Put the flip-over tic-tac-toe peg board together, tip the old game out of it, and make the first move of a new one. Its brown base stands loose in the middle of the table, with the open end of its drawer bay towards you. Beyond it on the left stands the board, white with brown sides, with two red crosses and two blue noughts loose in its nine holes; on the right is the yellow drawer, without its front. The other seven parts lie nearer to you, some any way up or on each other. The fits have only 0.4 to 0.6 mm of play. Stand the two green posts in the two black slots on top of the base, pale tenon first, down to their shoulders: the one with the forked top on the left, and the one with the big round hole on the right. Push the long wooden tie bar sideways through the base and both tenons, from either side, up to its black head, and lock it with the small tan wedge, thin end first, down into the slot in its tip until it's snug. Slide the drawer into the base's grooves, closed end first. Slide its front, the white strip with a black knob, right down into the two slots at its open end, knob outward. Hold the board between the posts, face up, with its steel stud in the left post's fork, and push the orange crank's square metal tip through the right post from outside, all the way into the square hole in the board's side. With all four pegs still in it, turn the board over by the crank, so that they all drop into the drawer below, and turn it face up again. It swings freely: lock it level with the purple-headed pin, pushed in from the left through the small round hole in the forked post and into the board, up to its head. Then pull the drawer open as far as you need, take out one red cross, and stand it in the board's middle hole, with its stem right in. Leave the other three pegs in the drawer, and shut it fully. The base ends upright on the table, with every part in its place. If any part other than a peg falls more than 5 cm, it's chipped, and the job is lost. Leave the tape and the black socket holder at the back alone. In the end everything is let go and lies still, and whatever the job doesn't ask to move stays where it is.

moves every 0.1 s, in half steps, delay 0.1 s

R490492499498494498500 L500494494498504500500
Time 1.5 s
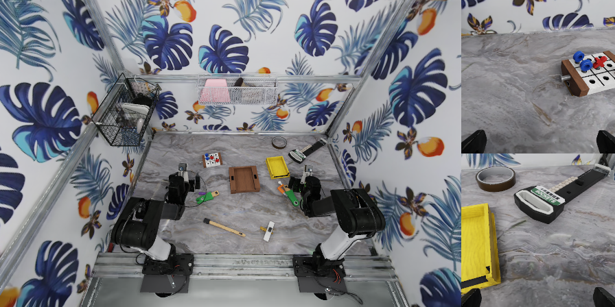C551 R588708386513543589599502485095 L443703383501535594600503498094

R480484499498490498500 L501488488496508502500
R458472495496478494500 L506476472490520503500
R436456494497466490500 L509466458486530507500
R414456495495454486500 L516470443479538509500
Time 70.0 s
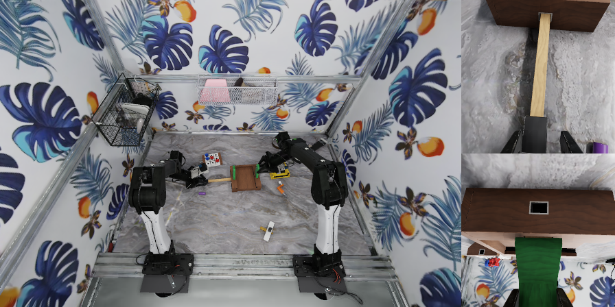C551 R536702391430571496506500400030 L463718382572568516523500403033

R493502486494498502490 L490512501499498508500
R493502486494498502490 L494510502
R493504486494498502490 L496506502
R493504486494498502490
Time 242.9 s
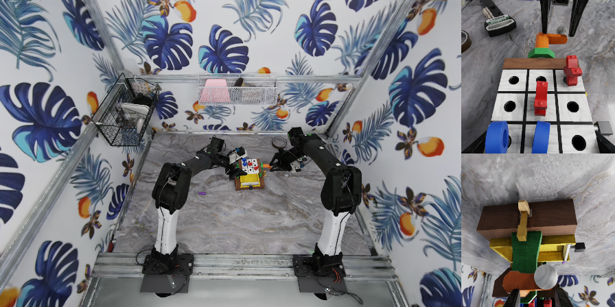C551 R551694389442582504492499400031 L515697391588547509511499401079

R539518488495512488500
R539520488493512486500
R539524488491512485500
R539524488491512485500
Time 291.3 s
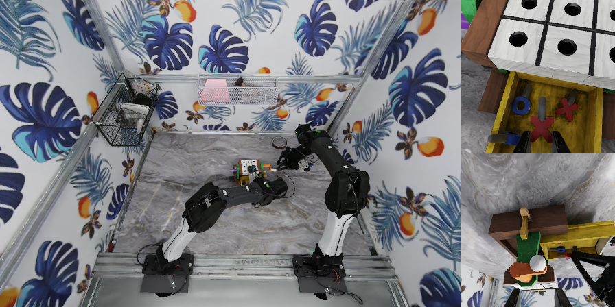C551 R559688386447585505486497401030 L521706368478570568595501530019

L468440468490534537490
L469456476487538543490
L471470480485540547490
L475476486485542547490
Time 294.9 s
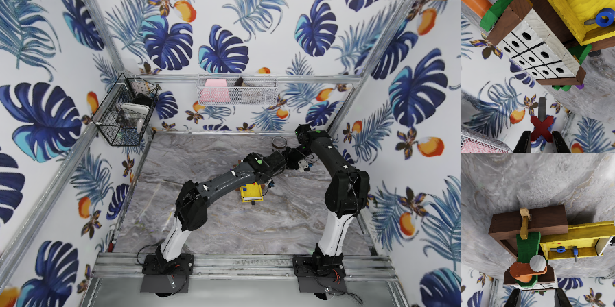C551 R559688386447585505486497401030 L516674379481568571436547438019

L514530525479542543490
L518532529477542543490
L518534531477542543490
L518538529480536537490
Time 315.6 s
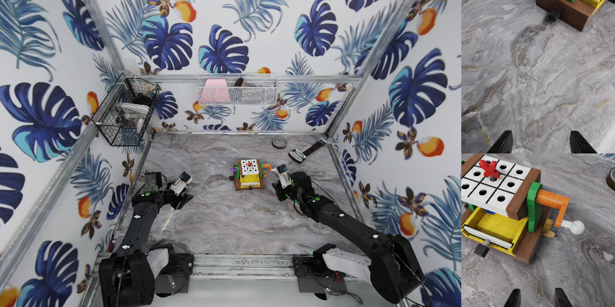C551 R548689365466561571590501543030 L449694352550569552572500431049

R506542464482496495500
R504536468486496495500
R501524478490498497500
R501512488
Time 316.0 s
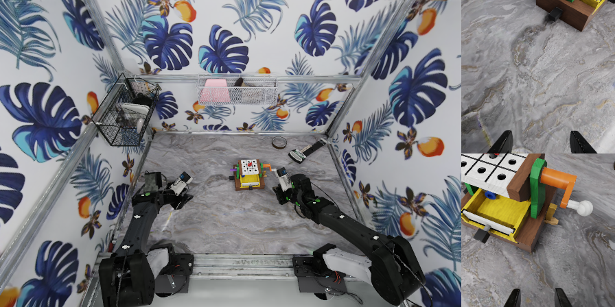C551 R549693361466566567590502544030 L449694352550569552572500431049

R498502496
hold
hold
hold
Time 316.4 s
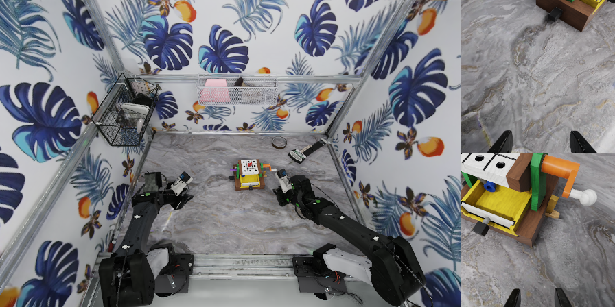C551 R550694360466567566590502544030 L449694352550569552572500431049

hold
hold
hold
hold
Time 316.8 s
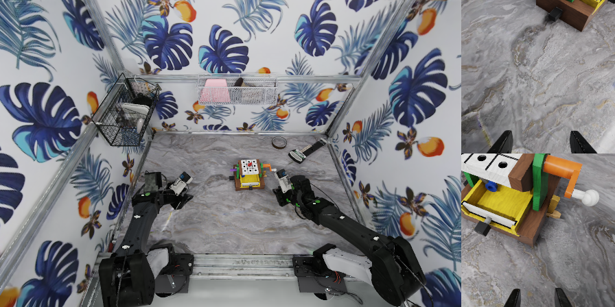C551 R549694360466567566590502544030 L449694352550569552572500431049

hold
hold
hold
hold
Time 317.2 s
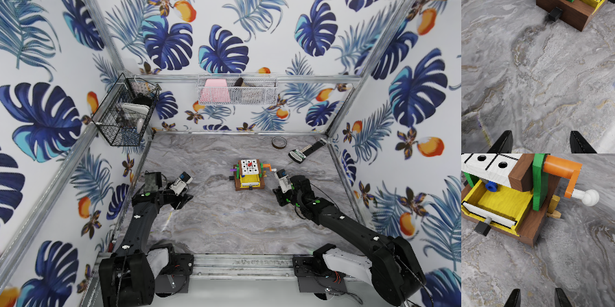C551 R549694360466567566590502544030 L449694352550569552572500431049

hold
hold
hold
hold
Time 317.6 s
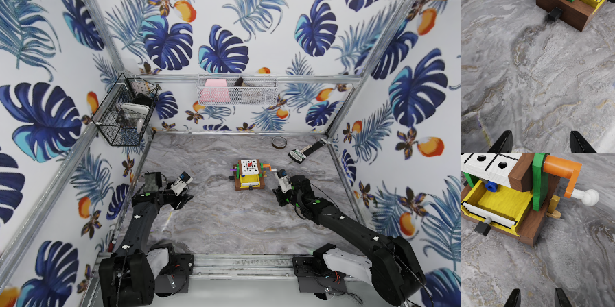C551 R549694360466567566590503544030 L449694352550569552572500431049

hold
hold
hold
hold
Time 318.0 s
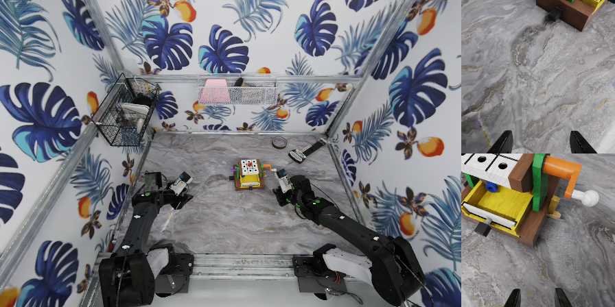C551 R549694360466567566590503544030 L449694352550569552572500431049

done
